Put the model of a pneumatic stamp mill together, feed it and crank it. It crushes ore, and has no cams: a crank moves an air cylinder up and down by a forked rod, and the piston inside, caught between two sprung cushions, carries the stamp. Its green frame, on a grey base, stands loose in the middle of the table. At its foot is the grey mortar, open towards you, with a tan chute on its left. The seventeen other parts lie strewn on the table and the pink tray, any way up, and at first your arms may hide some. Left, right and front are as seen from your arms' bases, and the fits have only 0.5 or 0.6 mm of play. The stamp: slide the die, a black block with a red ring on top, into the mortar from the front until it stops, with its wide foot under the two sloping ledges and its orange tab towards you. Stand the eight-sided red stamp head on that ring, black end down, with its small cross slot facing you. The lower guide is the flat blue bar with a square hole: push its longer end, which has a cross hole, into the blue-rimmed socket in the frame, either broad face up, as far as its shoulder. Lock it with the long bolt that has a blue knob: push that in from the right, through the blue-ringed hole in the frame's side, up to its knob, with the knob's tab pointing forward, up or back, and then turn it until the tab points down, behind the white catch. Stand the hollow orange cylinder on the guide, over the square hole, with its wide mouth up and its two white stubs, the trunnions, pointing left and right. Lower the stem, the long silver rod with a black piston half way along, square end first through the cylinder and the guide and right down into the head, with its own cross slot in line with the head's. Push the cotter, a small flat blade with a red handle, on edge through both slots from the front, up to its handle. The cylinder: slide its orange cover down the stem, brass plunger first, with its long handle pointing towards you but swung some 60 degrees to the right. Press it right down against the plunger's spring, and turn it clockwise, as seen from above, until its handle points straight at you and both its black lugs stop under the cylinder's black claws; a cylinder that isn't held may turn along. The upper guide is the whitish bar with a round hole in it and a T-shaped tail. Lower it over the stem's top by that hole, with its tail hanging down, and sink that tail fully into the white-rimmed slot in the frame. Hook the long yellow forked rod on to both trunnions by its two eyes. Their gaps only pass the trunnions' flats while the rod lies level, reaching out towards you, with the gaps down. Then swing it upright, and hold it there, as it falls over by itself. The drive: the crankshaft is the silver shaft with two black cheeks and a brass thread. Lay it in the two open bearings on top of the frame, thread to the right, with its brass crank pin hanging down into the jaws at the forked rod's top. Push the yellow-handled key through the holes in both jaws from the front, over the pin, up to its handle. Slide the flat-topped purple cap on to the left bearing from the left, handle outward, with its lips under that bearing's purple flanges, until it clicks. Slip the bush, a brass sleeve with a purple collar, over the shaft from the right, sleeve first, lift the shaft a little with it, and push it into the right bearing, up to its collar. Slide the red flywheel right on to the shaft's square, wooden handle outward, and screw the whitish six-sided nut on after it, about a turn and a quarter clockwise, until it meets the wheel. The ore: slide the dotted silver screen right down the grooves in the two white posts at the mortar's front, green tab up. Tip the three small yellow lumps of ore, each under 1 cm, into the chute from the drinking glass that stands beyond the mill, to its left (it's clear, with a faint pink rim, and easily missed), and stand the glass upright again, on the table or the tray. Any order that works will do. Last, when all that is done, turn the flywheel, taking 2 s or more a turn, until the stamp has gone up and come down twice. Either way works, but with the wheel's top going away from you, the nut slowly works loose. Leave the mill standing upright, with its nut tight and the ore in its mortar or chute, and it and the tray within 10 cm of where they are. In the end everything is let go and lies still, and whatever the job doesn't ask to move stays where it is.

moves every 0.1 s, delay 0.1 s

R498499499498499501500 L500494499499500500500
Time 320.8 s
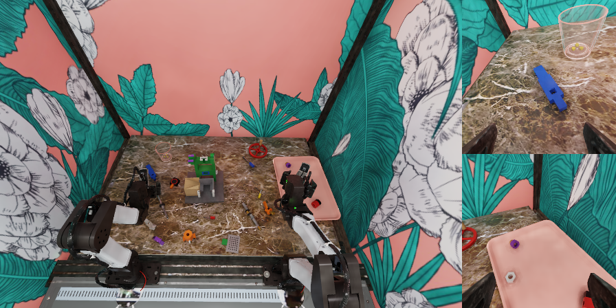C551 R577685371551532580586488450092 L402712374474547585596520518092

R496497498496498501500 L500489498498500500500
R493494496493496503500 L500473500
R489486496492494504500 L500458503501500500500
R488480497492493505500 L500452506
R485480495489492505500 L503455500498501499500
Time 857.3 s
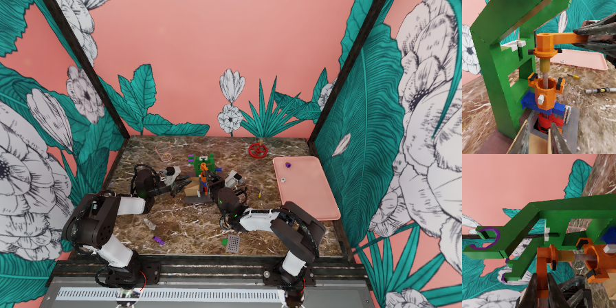C551 R478673367454504589506600498011 L455691364589518543543501410023

R499508498497500498490
R499508498497500498490
R500508498497500498490
R499508498497500498490
R499508498497500498490
R499508498497500498490
R499508498497500498490
R500508498497500498490
R499507498498500498490
R499504498
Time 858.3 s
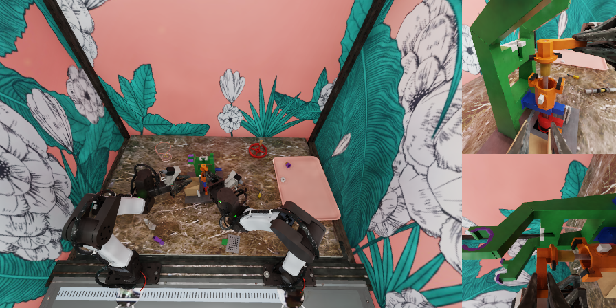C551 R478674367455507589508600496011 L455691364589518543543501410023

R499503498
R499503498
R500503499
R499503499
R499503499
R499503499
R499503499
R499503499
R499503499
R499502499
R500502499
hold
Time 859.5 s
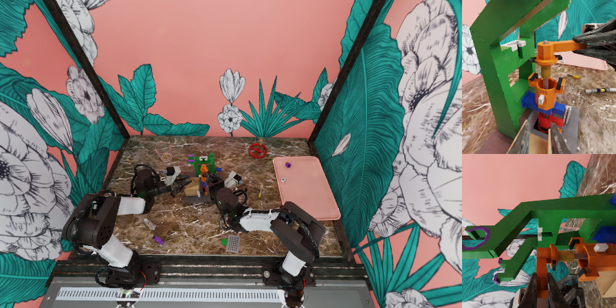C551 R478675367455508589508600496011 L455691364589518543543501410023

R500503499
R500505499
R500507499
R500509499
R500511499
R500513499
R500513499
R500512499
R500510499
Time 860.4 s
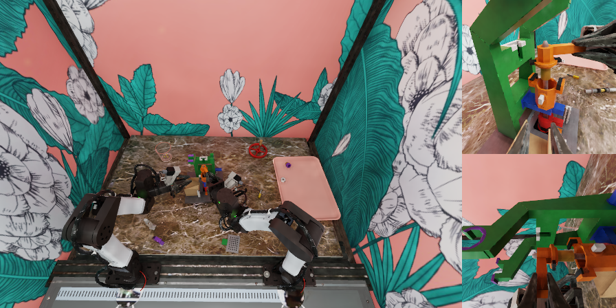C551 R478675367455508589508600496011 L455691364589518543543501410023

R500509499
R500509499
R500510499
R500510499
R500510499
R500510499
R500510499
R501509499
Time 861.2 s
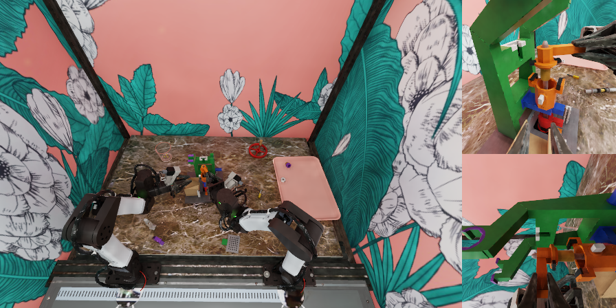C551 R478676367455507589508600496011 L455691364589518543543501410023

R500504499
hold
hold
hold
R500502499
R500504499
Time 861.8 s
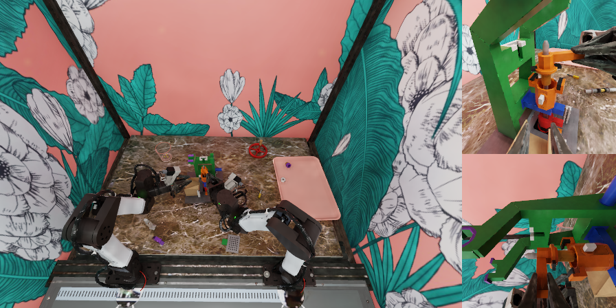C551 R478678367455508589509600496011 L455691364589518543543501410023

R500506500
R500507500
R500505500
R500503500
hold
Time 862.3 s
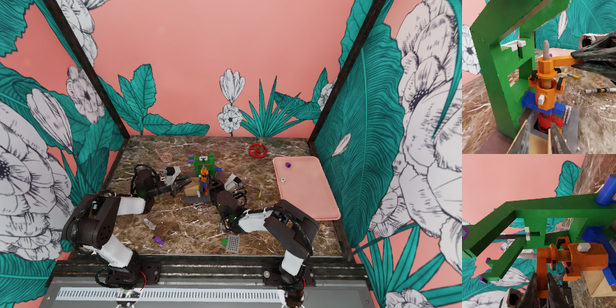C551 R478680367455508589509600495011 L455691364589518543543501410023

hold
hold
R501498500500497500490
R502496501501495501490
R503495502502490501490
R504495503502485501490
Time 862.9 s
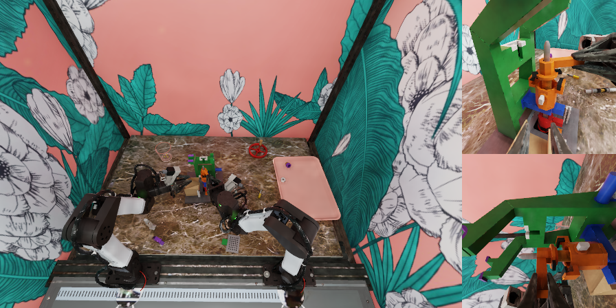C551 R478680367453508588508600496011 L455691364589518543543501410023

R504497503502481501490
R502495502502479501490
R501494500502482501490
R501494500502482501490
R501494500503481501490
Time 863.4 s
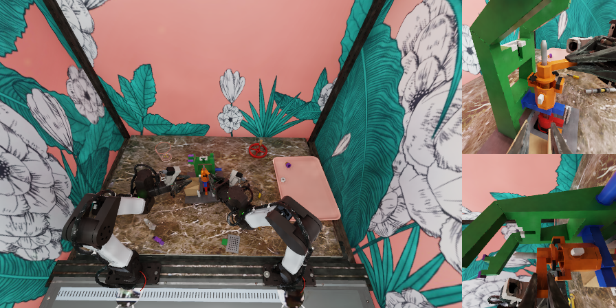C551 R479682369436507577507600497011 L455691364589518543543501410023

R502494501503481501490
R501494500503481501490
R499494500503484501490
R498494500504486501490
R498494500503489501490
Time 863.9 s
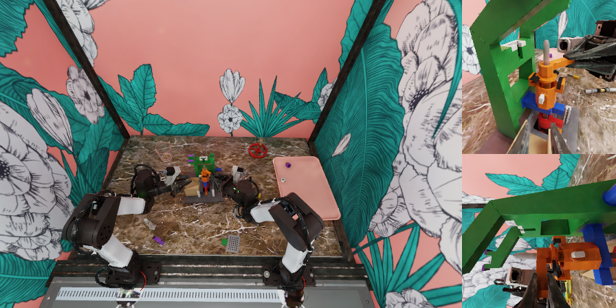C551 R481682370423506564506600499011 L455691364589518543543501410023

R498493501503492501490
R497493501503494500490
R497493501502495500490
R498493501502496500490
R498493501502497500490
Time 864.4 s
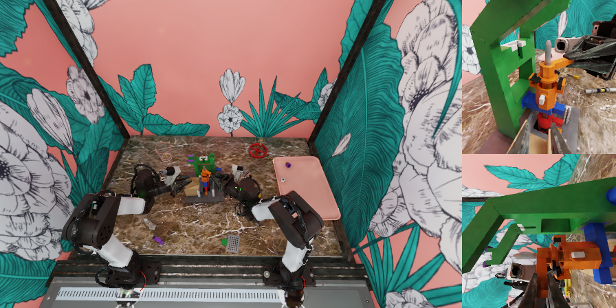C551 R481682370420505559506600500010 L455691364589518543543501410023

R497493501502497500490
R498493501502497500490
R498493502502497501490
R498493502502497501490
R498493501502497500490
R498493502502497500490
R498493502502497500490
R498493502502497500490
R498493502502497501490
R498493502502497501490
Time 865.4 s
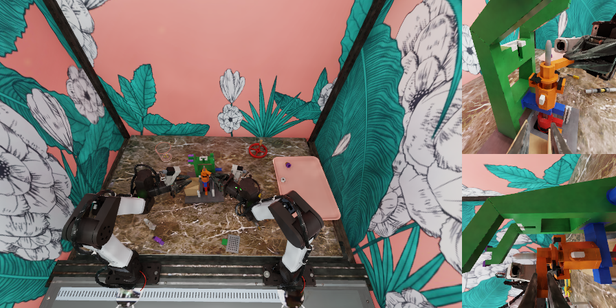C551 R481682370419505559506600500011 L455691364589518543543501410023

R498493501
R498493501
R498493501
R498493501
R498493501
R498493501
R498494501
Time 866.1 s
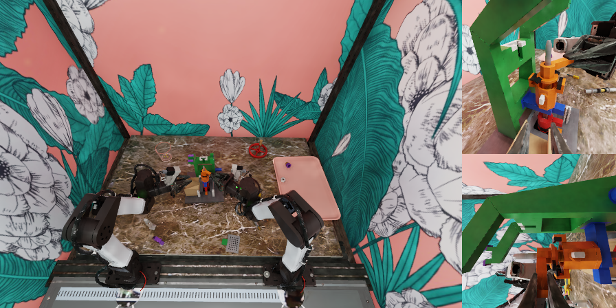C551 R480682370418504557506600500011 L455691364589518543543501410023

R499495502
R499494502
R499495502
R500495501
R500495501
R500495501
R500495501
R500494501
R500495501
R500495501 L503501501
R500495501 L507501502
R500495501 L511502504501499499500
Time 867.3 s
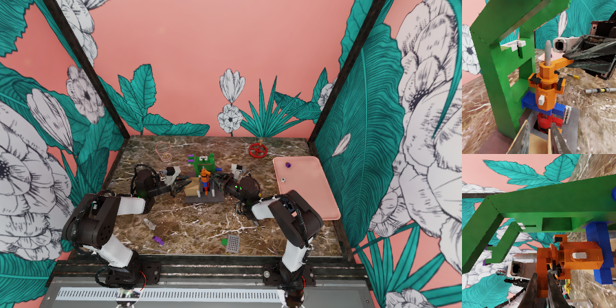C551 R480682370418504557506600501011 L456691364589518543543501410023

R500495501 L514503506
R500495501 L514502509501497499500
R500496501 L512499511502497499500
R501497501 L509495511503497499500
R501498501 L507494512503497499500
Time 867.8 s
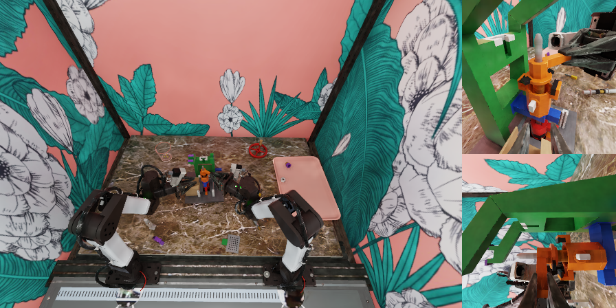C551 R480681370417504556505600501011 L461694364589519542543499410023

R501498501 L507494512503497499500
R501498501 L508495511503498499500
R501498501 L507496510502498499500
R501498501 L506496509502498499500
R501498501 L506495509502498499500
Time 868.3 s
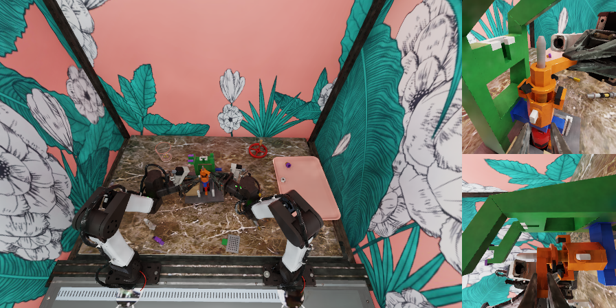C551 R480681370417504556505600501011 L464694366588519543544499410023

R501498501 L504495509503498499500
L503495508503499499500
L501495507503499499500
L501495506
L501495506
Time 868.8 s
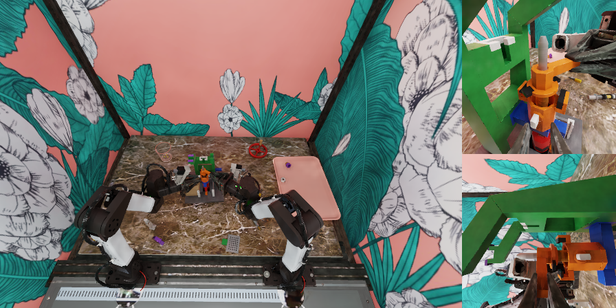C551 R480681370417504556505600501011 L465694367588519543544499410023

L501495506
L501495505
L501495505
L501495505
L501495505
L501495505
L501495505
L501495505
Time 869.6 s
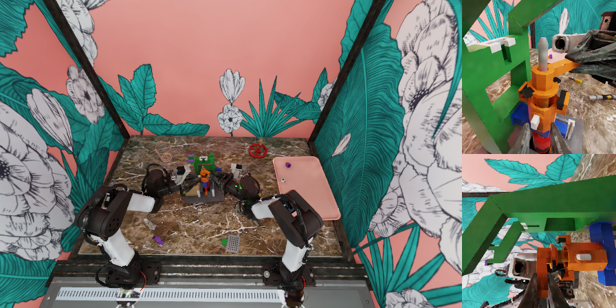C551 R480681370417503556505600501011 L465694367588518543544500410023

L501496505
L501497504
L501497504
L501497504
L501497504
L501497504
L501498503
L501498503
L501498503
L501498502
L501498502
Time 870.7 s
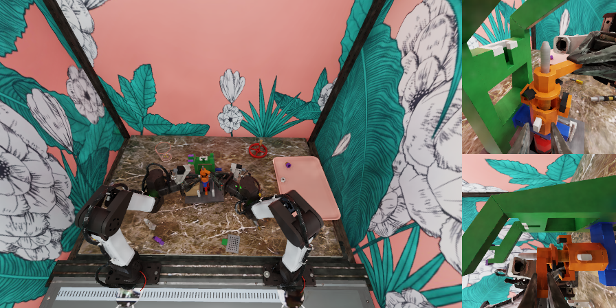C551 R480680370417503556505600502011 L465693368588517544544501410023

L501498502
L501498502
L501498502
L500498502
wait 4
L500500500500500500495
L500500500500500500495
L500500500500500500495
